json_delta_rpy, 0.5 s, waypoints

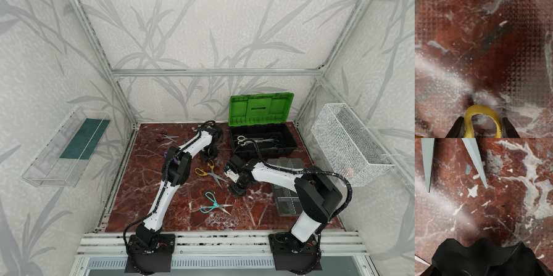R 236 -96 37, 8 7 -99, 66 -75 0, 77. L 415 53 22, 0 -1 -100, 55 -84 1, 32. Camera -111 52 879, 63 1 -77, 0 -100 -1

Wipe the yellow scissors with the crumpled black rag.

{"right": {"position": {"x": -3.7, "y": -8.0, "z": -25.4}, "rotation": {"roll": -5.8, "pitch": 5.7, "yaw": -0.3}, "grip": 1.00}, "left": {"position": {"x": 2.2, "y": -0.5, "z": 3.9}, "rotation": {"roll": -1.1, "pitch": -0.6, "yaw": 0.0}, "grip": 0.51}}
